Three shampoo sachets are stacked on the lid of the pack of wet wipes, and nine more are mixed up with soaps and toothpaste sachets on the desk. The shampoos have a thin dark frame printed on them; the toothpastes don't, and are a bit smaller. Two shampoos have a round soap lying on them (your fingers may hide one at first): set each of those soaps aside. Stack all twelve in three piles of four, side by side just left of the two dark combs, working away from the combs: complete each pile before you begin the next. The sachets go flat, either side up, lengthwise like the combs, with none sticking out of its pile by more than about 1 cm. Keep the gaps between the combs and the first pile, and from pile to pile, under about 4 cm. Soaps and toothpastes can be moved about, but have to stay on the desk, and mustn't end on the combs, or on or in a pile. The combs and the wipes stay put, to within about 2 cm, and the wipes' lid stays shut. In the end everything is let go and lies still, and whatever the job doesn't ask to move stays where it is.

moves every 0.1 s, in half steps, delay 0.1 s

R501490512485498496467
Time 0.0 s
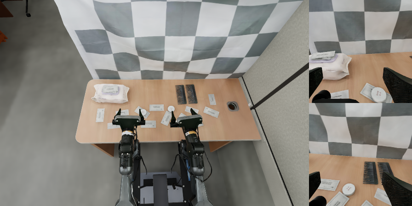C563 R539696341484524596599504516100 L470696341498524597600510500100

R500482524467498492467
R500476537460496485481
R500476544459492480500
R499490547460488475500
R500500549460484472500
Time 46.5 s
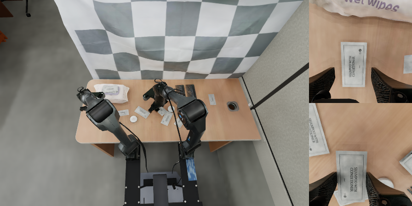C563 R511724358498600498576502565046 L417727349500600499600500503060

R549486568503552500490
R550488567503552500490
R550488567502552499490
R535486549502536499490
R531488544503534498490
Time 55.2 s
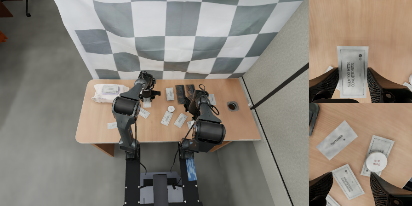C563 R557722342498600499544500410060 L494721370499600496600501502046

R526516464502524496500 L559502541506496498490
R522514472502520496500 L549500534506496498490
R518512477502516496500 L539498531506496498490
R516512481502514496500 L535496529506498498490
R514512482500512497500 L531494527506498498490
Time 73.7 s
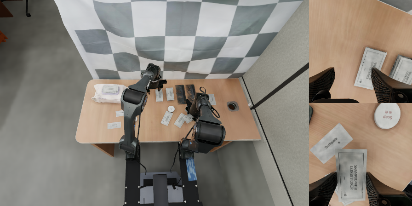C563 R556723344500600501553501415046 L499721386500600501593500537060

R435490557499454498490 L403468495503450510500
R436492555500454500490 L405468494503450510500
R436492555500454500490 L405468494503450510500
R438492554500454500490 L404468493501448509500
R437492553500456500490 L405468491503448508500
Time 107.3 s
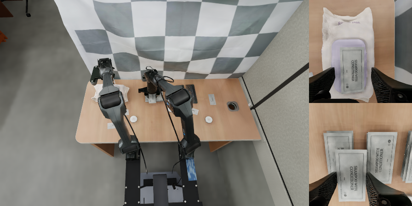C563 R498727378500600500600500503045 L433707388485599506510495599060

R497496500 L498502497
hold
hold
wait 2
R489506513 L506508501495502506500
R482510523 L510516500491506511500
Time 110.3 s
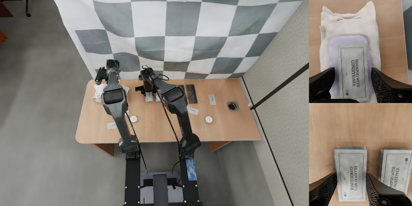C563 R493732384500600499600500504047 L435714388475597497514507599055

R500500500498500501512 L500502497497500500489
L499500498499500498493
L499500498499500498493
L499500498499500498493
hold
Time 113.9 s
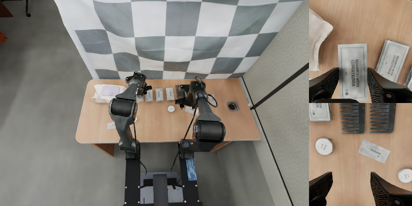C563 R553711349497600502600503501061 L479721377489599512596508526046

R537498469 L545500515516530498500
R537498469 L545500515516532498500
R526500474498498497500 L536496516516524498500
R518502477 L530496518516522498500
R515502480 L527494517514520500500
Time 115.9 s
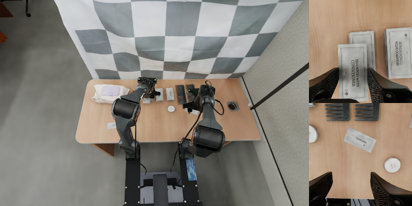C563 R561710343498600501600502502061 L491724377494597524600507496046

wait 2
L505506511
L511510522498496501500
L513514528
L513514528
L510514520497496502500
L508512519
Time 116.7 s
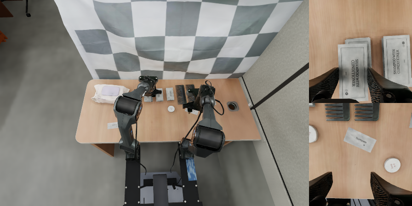C563 R561710343498600501600502502061 L493725381494597524600507497046

L505510514
L503514508
L502518503
L502518503
L502514503
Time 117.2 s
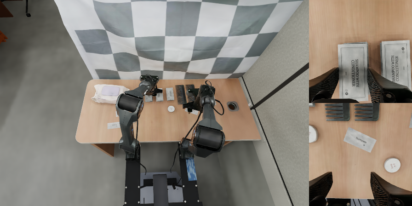C563 R561710343498600501600502502061 L494727383492597523600508498046

L501508504
L502504506
L502504506
L502504506
L502504506
L501502504
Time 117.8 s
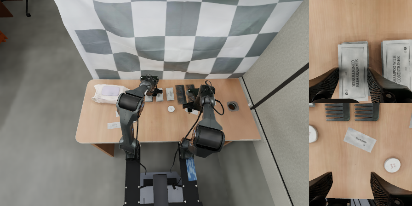C563 R561710343498600501600502502061 L494728383492597522600509498046

hold
hold
hold
L500500500500498500515
L500500500500498500515
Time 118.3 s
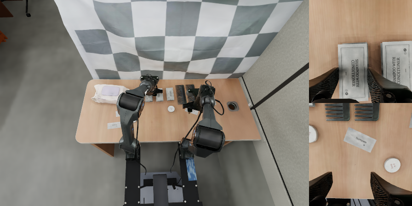C563 R561710343498600501600502502061 L494728384492597522600508499050

L500500500500498500510
hold
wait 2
L493482490
L484462482496500498500
L465458461493500497500
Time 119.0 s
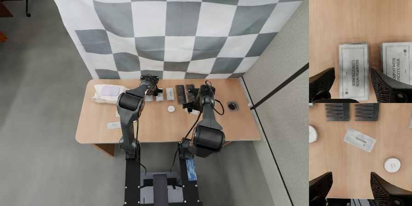C563 R561710343498600501600502502061 L494727384492597523600508499060

L448462441488500497500
L439474428485498496500
L455486441488498497500
L457488440488498497500
L452484436488498497500
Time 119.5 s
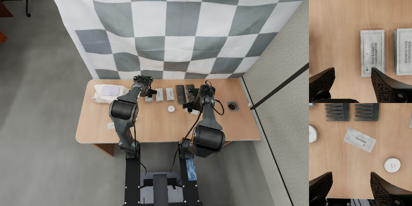C563 R561710343498600501600502502061 L484720375494598518600506499060

L445482426485500496500
L455486441488500497500
L457486440488500497500
L455484434488498497500
L447482425487498495500
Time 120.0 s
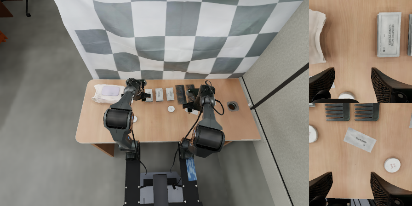C563 R561710343498600501600502502061 L475716366495599514600505500060

L463488441488498497500
L463488441487500495500
L460486437488500494500
L454484432488500494500
L467490440489500495500
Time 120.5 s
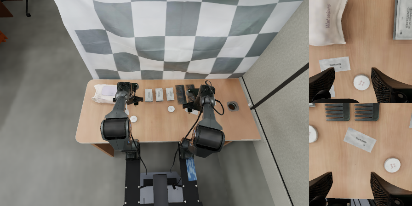C563 R561710343498600501600502502061 L465713356497600508600503501060

L476492449489500495500
L480494455489500495500
L483494458491500494500
L485494462491500494500
L490496465492500496500
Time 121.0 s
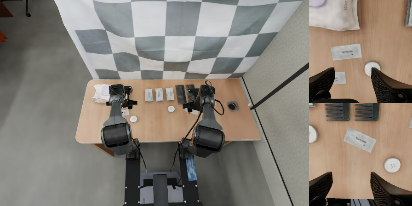C563 R561710343498600501600502502061 L458710348498600504600502502060

L493498470494502495500
L495498472494500495500
L496498473494500495500
L497498472494500495500
L500498476495500496500
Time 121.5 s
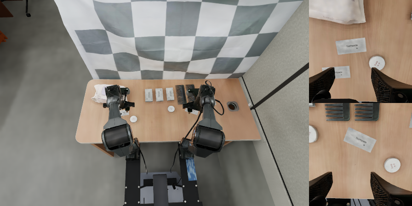C563 R561710343498600501600502502061 L455709345498600502600502502060

L503500480497500495500
L506502484497500495500
L507502485497500495500
L507502485497500495500
L508502487497500495500
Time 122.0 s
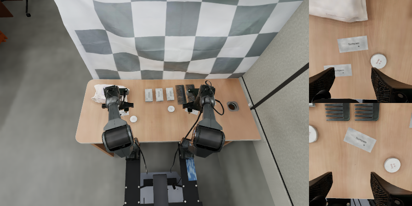C563 R561710343498600501600502502061 L454709344499600501600501502060

L507502490
L505500494
L502500496
hold
hold
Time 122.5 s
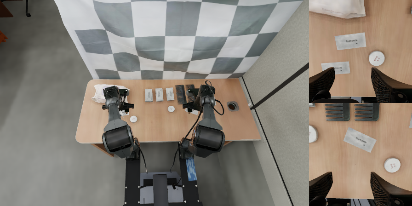C563 R561710343498600501600502502061 L455709343500600500600500502060

hold
hold
hold
hold
hold
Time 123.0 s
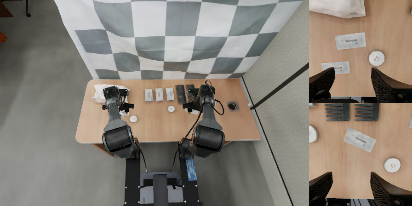C563 R561710343498600501600502502061 L455709343500600500600500502060

hold
hold
hold
hold
hold
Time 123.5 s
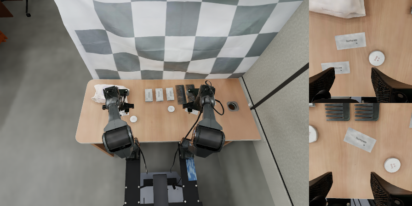C563 R561710343498600501600502502061 L455709343500600500600500502060

done
